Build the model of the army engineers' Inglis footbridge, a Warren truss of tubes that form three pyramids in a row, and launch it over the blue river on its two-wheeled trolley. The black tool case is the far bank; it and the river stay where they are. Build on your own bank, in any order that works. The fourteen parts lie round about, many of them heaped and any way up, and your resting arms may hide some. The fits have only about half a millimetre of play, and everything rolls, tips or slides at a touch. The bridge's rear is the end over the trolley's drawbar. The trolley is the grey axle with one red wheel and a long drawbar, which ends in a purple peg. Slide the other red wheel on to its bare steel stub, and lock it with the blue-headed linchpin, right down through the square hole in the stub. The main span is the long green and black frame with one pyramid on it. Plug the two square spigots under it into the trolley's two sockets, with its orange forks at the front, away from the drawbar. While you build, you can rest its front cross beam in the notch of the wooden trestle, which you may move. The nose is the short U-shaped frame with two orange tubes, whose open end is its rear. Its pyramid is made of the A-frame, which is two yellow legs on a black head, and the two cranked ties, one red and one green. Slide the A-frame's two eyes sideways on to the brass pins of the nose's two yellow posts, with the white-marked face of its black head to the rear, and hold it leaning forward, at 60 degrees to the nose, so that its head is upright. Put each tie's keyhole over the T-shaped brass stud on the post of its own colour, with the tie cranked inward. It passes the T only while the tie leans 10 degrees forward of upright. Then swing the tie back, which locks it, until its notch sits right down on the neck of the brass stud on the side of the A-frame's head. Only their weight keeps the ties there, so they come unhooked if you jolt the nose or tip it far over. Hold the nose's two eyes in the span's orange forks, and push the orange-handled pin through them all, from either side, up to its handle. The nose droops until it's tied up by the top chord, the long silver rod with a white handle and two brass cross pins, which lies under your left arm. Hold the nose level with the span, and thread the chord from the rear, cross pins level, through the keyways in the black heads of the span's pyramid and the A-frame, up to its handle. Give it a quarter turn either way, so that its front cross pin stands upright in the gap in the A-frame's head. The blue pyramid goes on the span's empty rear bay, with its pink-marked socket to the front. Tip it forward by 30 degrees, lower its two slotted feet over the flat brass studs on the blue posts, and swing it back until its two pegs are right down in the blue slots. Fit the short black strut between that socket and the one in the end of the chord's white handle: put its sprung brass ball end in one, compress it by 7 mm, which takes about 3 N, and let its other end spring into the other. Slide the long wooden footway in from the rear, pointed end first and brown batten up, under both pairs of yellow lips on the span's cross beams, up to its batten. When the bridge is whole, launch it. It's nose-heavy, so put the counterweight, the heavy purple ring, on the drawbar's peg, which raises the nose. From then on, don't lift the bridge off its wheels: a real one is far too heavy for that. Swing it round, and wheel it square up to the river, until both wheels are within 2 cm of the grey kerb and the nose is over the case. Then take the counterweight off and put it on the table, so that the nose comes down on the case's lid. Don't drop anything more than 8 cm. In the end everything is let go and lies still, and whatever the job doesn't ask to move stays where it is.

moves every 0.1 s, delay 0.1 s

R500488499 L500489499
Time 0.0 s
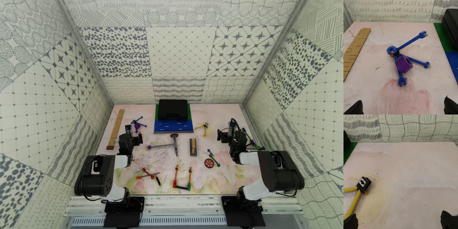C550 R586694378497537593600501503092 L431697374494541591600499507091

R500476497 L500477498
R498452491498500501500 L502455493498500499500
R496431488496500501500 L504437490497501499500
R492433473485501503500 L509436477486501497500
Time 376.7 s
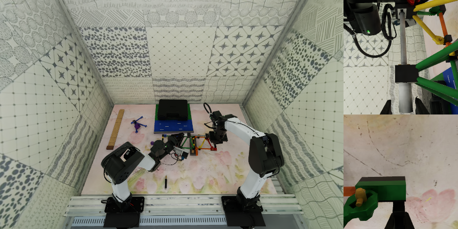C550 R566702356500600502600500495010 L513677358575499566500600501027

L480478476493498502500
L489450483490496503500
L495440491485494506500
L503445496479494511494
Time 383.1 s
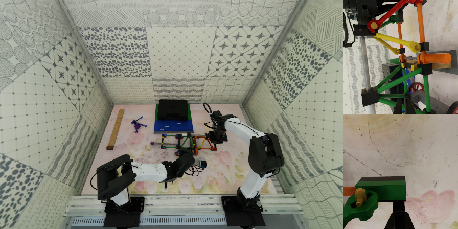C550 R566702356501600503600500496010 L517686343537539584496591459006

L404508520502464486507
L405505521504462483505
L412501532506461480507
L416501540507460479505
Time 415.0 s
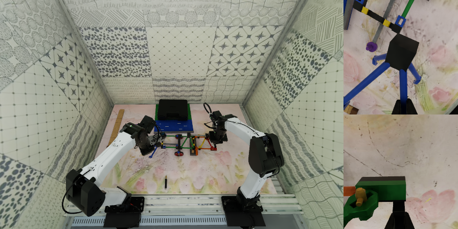C550 R566702356501600502600500496010 L468676338519597518547507412007

L580470546506510449494
L582478542508509452494
L566486531508507464494
L549493522507505474494
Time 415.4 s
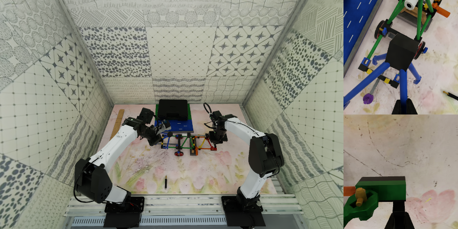C550 R566702356501600502600500496010 L486676349554582516543489410007

L535492515507504482494
L527491512507503487494
L521488511507503489494
L517487510506503491494
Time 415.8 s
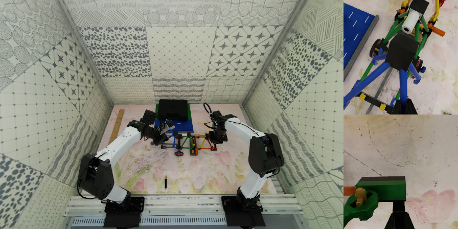C550 R566702356501600502600500496010 L491678351561577517541488410007

L515487508506503491494
L514488507505503492494
L513488506505503492494
L513486506505503492494
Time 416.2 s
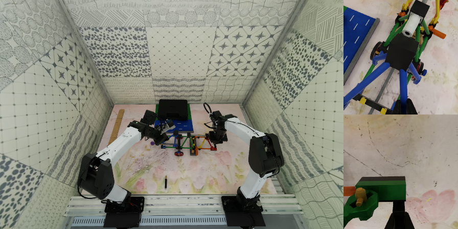C550 R566702356501600502600500496010 L492678351562576518540488409007

L512488506504502494494
L509491504503502496494
L505494503502501497494
L502495503
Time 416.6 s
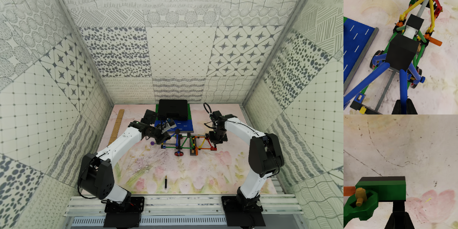C550 R566702356501600502600500496010 L495676352567572518538488408007

L500496503
L499498502
L499498502
L499498502
L499498502
hold
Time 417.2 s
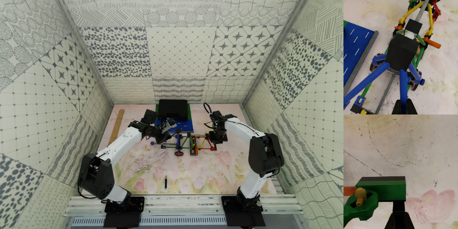C550 R566702356501600502600500496010 L495675353568571518537489408007

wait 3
L498504500
L497506501499499502494
L497509502
L496511503
L496509502
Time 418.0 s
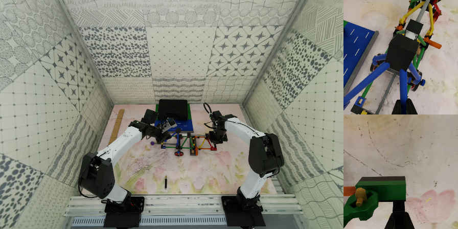C550 R566702356501600502600500496010 L495676353567572518537488408007

L496506502
L496505502
L496505501
L496505501
L496505501
L496505501
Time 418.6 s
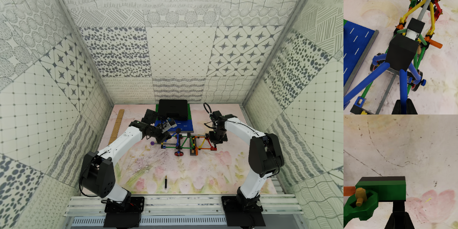C550 R566702356501600502600500496010 L495676353567572518537488408007

L496506500
L497505499
L498503499
hold
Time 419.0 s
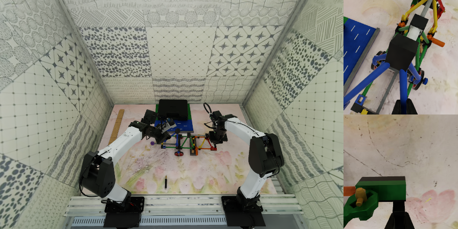C550 R566702356501600502600500496010 L494678353566573518538488408007

hold
hold
L502502498
L503504497501501501494
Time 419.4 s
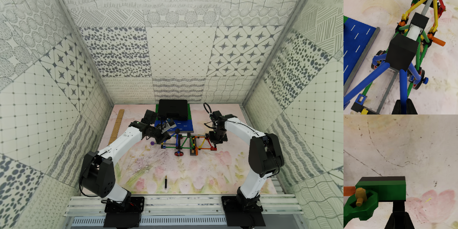C550 R566702356501600502600500496010 L494678353566573518538488408007

L504504496
L504501498
L505499498
L505498498
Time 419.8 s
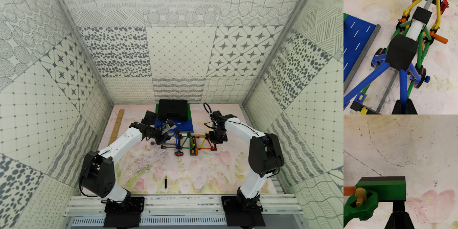C550 R566702356501600502600500496010 L494680353565574519539489409007

L504498498
L504498498
L504498498
L503498498
L502498498
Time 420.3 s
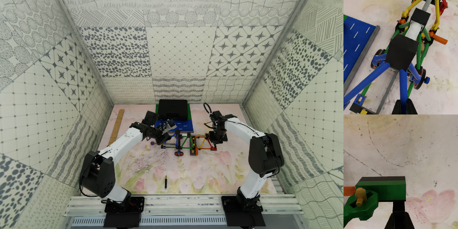C550 R566702356501600502600500496010 L495679353565573519538490408007

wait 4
L498500501
L497501502
L497503502499499500494
L497504501
L498506501
L498508501
L498508501
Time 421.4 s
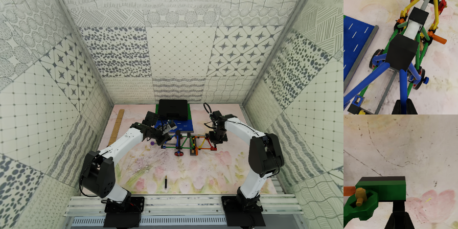C550 R566702356501600502600500496010 L495680353565573519538490408007

L498509501
L498510501
L498510501
L498511501
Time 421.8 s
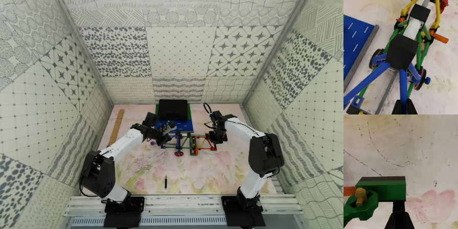C550 R566702356501600502600500496010 L495682353566573519538490408007

L498511501
L498510501
L498508501
L498507501
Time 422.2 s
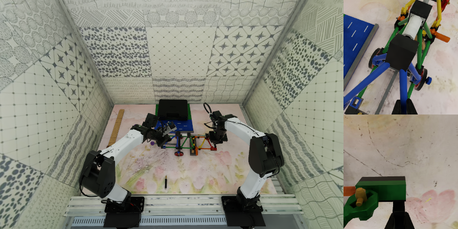C550 R566702356501600502600500496010 L495683353566573519538490408007

L498507501
L498506501
L498506501
L498505501
L498504501
L499503501
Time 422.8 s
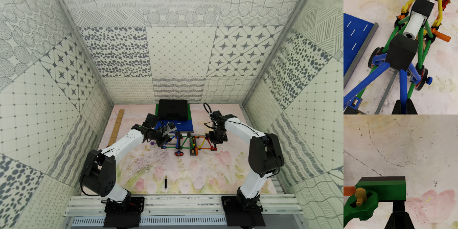C550 R566702356501600502600500496010 L495684353566573519538489408007

L499503500
L499502500
L499502500
L499502500
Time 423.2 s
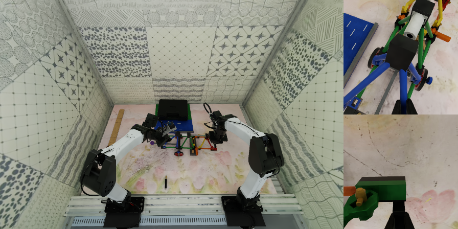C550 R566702356501600502600500496010 L495684353566573518538489408007

L499502500
L499502500
L499502500
L499502500
L500500500500500500494
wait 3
L498498500500500496494
L496496501500500492494
L494494501501499489494
L495493501501499491494
L495494500501499490494
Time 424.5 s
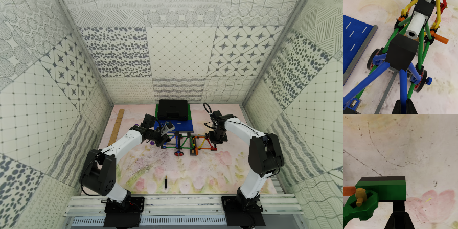C550 R566702356501600502600500496010 L494685353572567517537484408007

L495495500501499488494
L495494500501499490494
L496495500501499491494
L497496500500499492494
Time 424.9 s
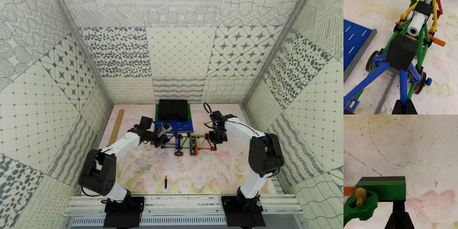C550 R566702356500600502600500496010 L492686353577561517535481408007

L496499500500499491494
L497499501499499492494
L497500501499499491494
L497501501499499490494
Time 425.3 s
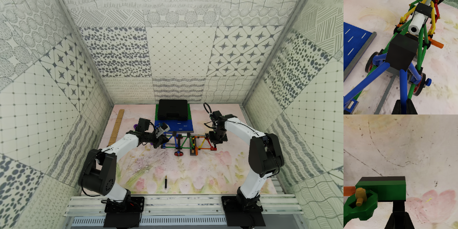C550 R566702356500600502600500496010 L491687353582555517534478408007

L497502501499499490494
L496502501499499489494
L496503501498499487494
L497502501499499490494
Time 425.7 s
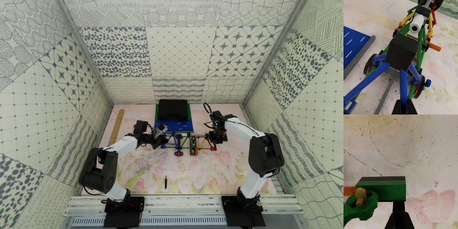C550 R566702356500600502600500496010 L490688353587545517531474408007

L497502501499499490494
L496502501498499489494
L497502501498499491494
L498502500499500492494
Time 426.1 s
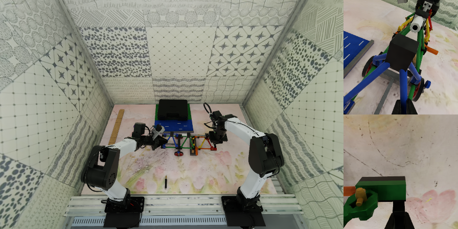C550 R566702356500600502600500496010 L489690353592536516528471409007

L500504500500500492494
L500505500501500492494
L500503500500499495494
hold
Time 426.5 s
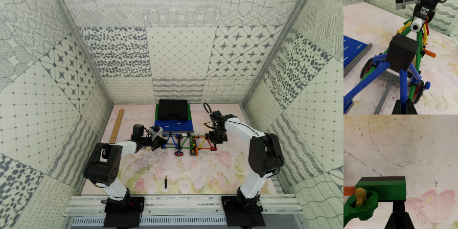C550 R566702356500600502600500496010 L489691353594529516525468409007

hold
hold
hold
hold
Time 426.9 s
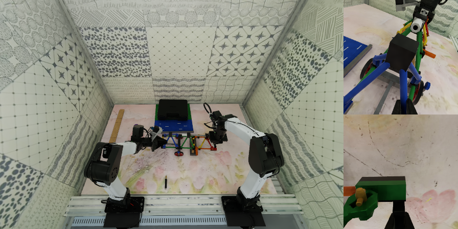C550 R566702356500600502600500496010 L489691353595528517525468409007

hold
L501500500500500500518
L500500500500500500518
L500499500500500500514
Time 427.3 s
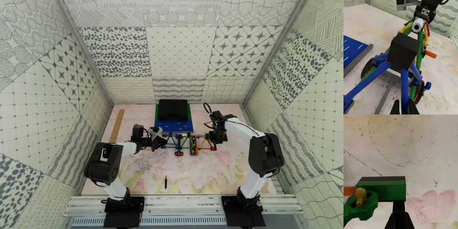C550 R566702356500600502600500496010 L489692354594530518528468409023

L501496499
L502496498501502498500
L502496498501502498500
L502496498501502498500
L501496498501502498500
L501496498501502498500
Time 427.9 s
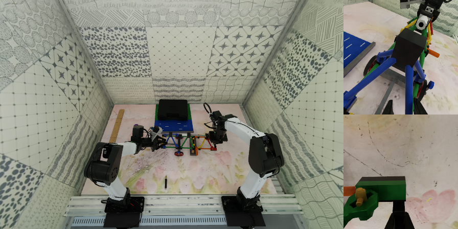C550 R566702356500600502600500496010 L489692354594530519528468410024

L501496499
L501497499
L501498500
hold
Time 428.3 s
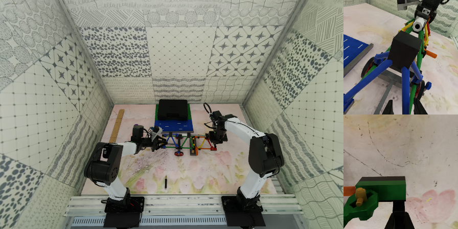C550 R566702356500600502600500496010 L489691354594528517526468409024

hold
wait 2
L494495499502500500500
L488490498503500500500
L478490487498498506500
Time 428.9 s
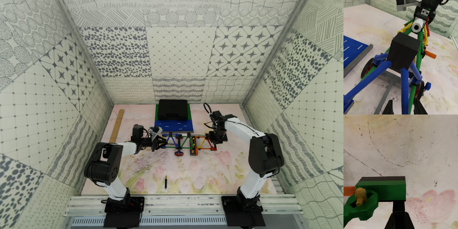C550 R566702356500600502600500496010 L489691353594528517526468409024

L469490478493494512500
L473495461482492519500
L478505450472489526500
L482514445465486531500
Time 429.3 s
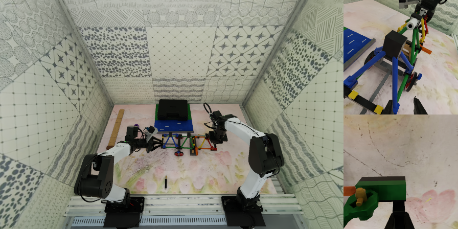C550 R566702356500600502600500496010 L481686346589540521536464414024

L482517445462484534500
L481517447461482536506
L478516450461480538506
L479517450461479539500
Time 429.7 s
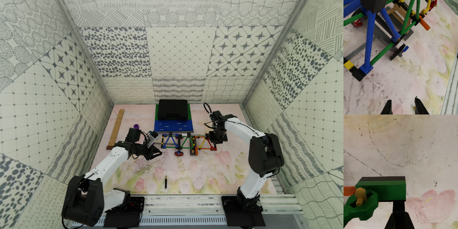C550 R566702356500600502600500496010 L480688331571569512557453433029

L479516450462478539500
L482518451463478540500
L485519453464477540500
L492523458464477541500
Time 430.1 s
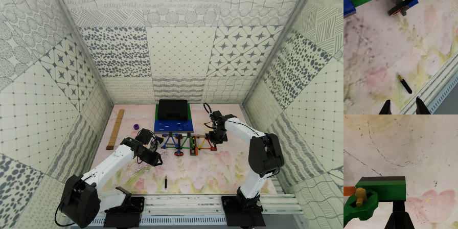C550 R566702356500600502600500496010 L480692317544589491580456459029

L498523461466477541500
L505525466468478540506
L509526467470479539506
L506523472477482533500
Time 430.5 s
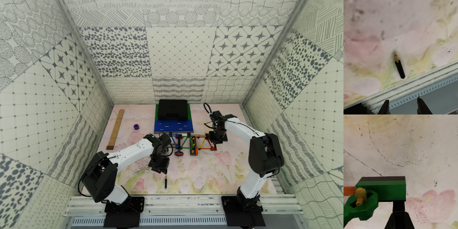C550 R566702356500600502600500496010 L487702306515592464596478485034

L502519476483486526500
L496511481489490517500
L493506486493494512500
L492501491496496508500
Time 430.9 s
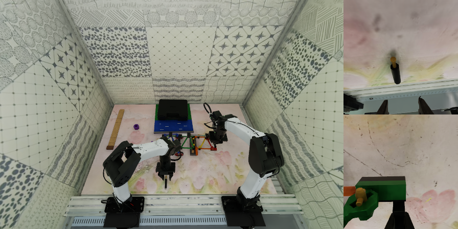C550 R566702356500600502600500496010 L489709302504588453600494498034

L492499493497498507500
L491499493497499506500
L490499493497500506500
L490499493497501506500
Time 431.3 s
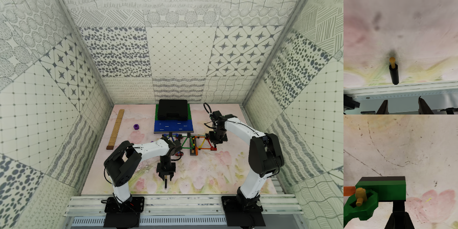C550 R566702356500600502600500496010 L490709302505588453600494500034

L489499492497501507500
L489499493498501506500
L490499494498501506500
L492499496499501505500
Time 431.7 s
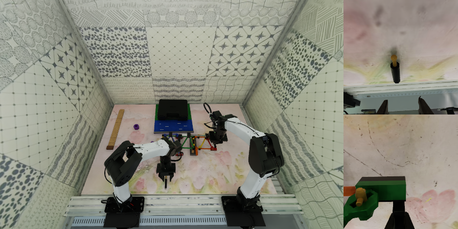C550 R566702356500600502600500496010 L489709300503587451600497500034

L494500498499501503500
L496500499
hold
hold
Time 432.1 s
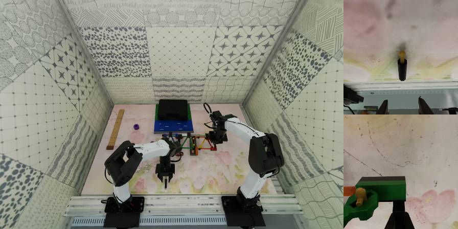C550 R566702356500600502600500496010 L487708300500587451600500499034

hold
hold
L501508497
L501514495
L501515495
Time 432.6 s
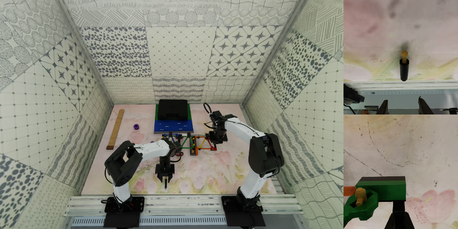C550 R566702356500600502600500496010 L486710298498586450600501499034

L505515497
L508513499502499497500
L508513500502499497500
L508510500502499497500
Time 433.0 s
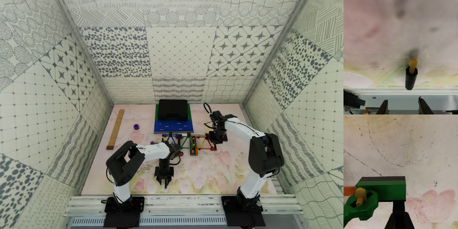C550 R566702356500600502600500496010 L485714297497586449600502498034

L508509500502499497500
L508509500502499497500
L507510499501498497500
L507511499501498498500
